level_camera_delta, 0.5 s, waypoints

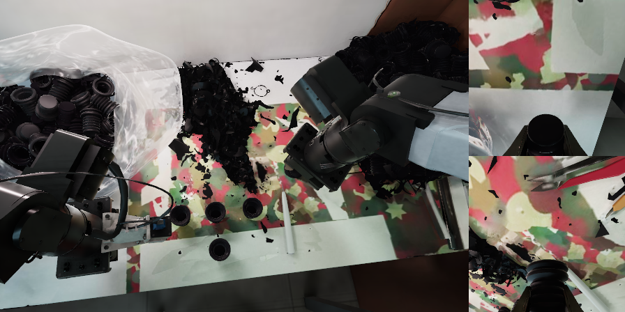R 134 467 175, -20 98 9, 76 21 -61, 26. L -186 473 48, 1 100 2, 13 2 -99, 27. Camera 541, 4 92 40, 100 -4 0

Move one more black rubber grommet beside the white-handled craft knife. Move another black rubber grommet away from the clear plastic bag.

R534512446541477475490 L485530480497451500492
